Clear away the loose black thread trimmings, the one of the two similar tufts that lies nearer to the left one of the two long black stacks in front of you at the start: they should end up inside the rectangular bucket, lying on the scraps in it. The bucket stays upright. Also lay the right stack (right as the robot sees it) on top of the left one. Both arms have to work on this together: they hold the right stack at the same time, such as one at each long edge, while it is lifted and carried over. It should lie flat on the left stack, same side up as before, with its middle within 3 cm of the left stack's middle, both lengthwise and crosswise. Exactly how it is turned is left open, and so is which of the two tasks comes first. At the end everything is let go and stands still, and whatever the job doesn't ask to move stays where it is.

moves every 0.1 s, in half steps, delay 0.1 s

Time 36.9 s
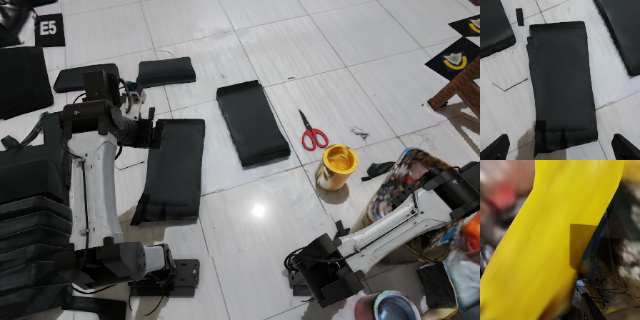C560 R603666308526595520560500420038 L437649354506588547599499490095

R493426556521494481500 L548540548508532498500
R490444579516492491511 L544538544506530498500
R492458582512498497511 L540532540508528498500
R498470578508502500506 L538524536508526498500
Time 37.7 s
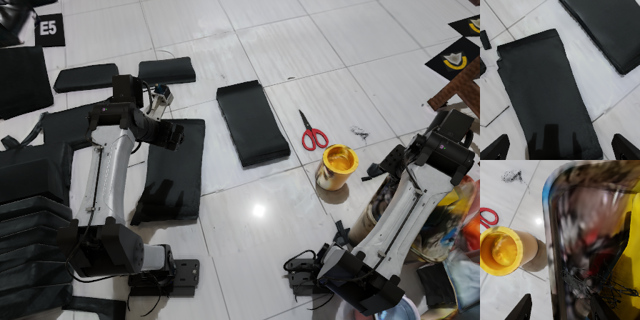C560 R596653332525591534570507429055 L448660364519586547594498465095

R496468586510502502507 L538530532504524498500
R496472586510502502500 L537530528504524498500
R490478587510498504506 L539532530504526496500
R484484585512494507506 L542536532504526496500
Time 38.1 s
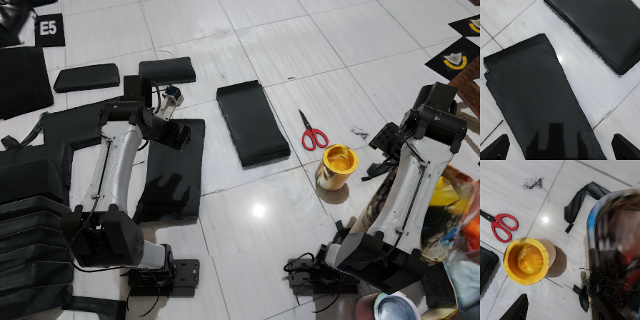C560 R593652346519591536572512432063 L453665368524586545590498456095

R485486571512494507500 L537532528504524496500
R473496569513488513500 L541534528504526496500
R461506568515482517500 L543534530504528496500
R465506558515482515500 L539528524504524496500
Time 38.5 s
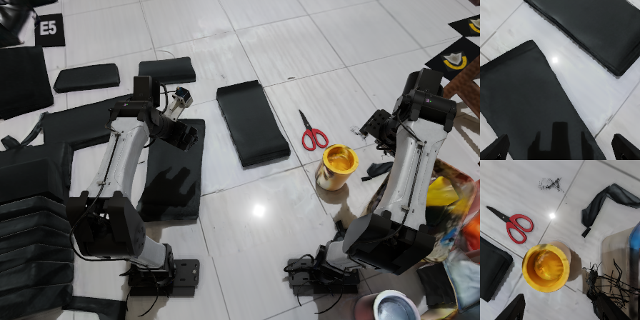C560 R589653356512592538575517436067 L457670372529586543585498447095

R459514560515478519506 L541532526504524496500
R453524560515476523506 L541534526504526496500
R458526554513476521500 L537530524504524496500
R455530558513474521500 L541534524502524496500
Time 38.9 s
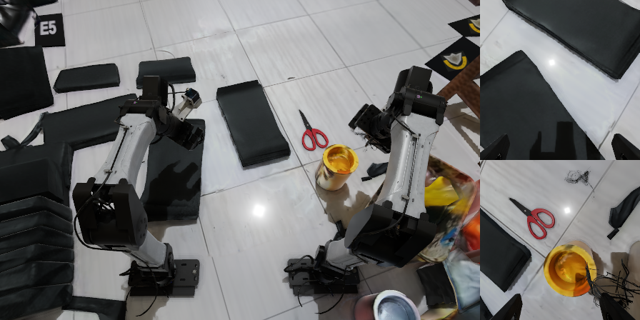C560 R583656362500591542577527443073 L461673375533585541580498439095

R451528562515470523500 L543534526504526496500
R455522556515474519500 L539528522504524496500
R451526558515472521506 L541530526504526496500
R447526561515470523506 L541528528504526496500
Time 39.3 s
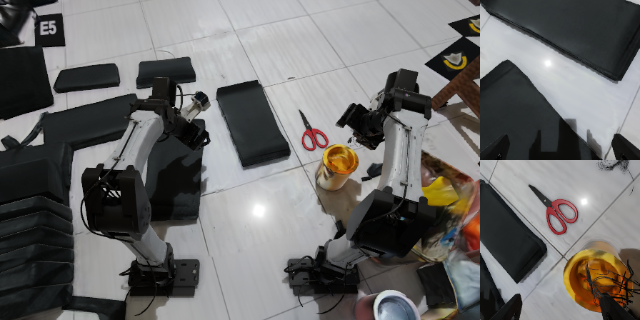C560 R574663369482588543579539454074 L466680379537585536572497431095

R455520556515474519500 L539520526504524496500
R451526558515472523500 L543518530506526494500
R447528559515470525500 L546516532508526494500
R454522552515472521500 L541514530508524494500
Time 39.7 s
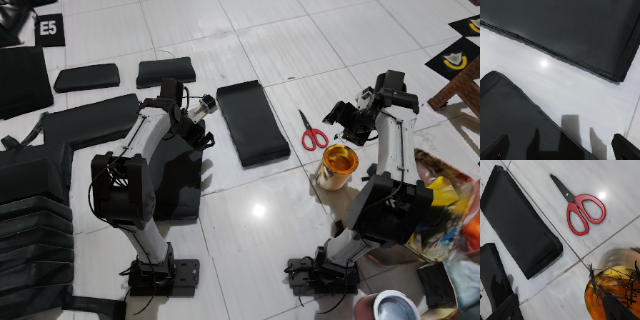C560 R567668377467584543579550464078 L470686382541586532565497424095

R448526554515470523506 L543520530506526494500
R445528557517470525506 L545522530506526494500
R450522550515472523500 L541516528506524494500
R448526552515472525500 L543520526506526494500
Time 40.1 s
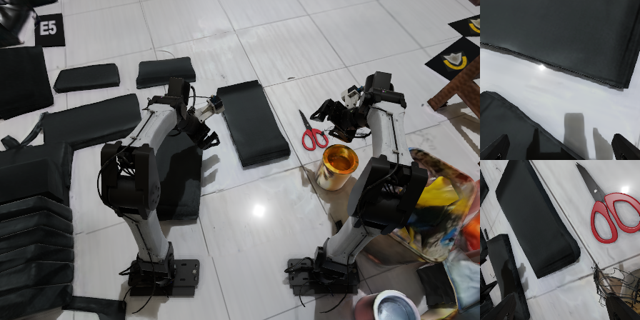C560 R559674384452578541576560475084 L474690386545585528557497418095

R445524557517470527500 L545524528506528494500
R452514552517474523500 L541518526506524494500
R449512556519470525506 L543524526504526494500
R447508563523470527506 L545526524502526494500
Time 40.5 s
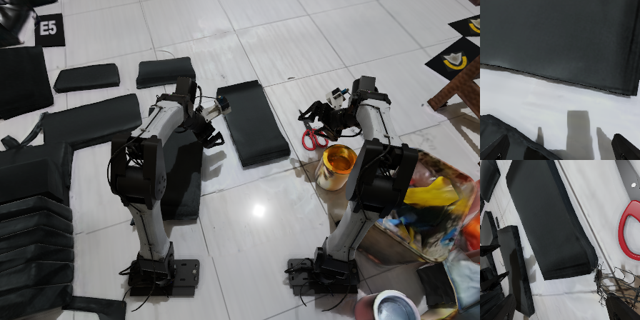C560 R551682389438571534570570484085 L479695390548584525549498413095

R455502556523474523500 L541520522502524494500
R448510554521472527500 L541528514500524494500
R447512557519470529500 L539532510500524494500
R454504554521474525500 L534526508498520494500
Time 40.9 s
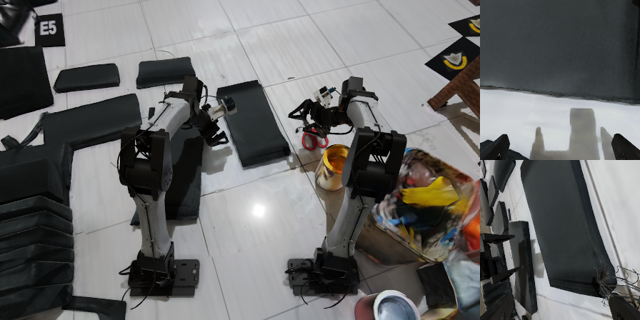C560 R544687396426561529563578495089 L483699395550584522540500408095

R458512544517476523505 L530530505498516494500
R463512532515480521505 L524528501498514494500
R469510531515482519500 L522526499498512494500
R475508525513484517500 L520522501500510494500
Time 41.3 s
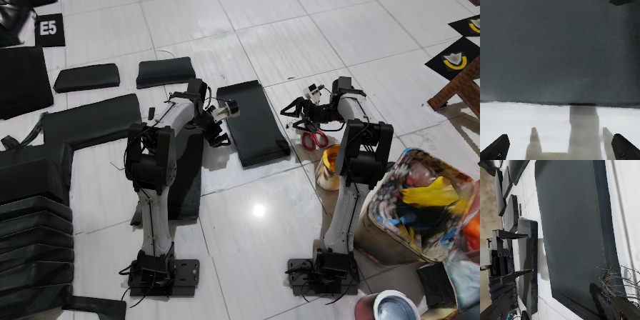C560 R539691402419553524556583504094 L485703396551584518535499406095

R483510519513488513500 L520520501500508494500
R489506515510492510500 L518516501500506494500
R490506510510494508500 L518520497498506494500
R492508510508494508500 L516524495496506494500
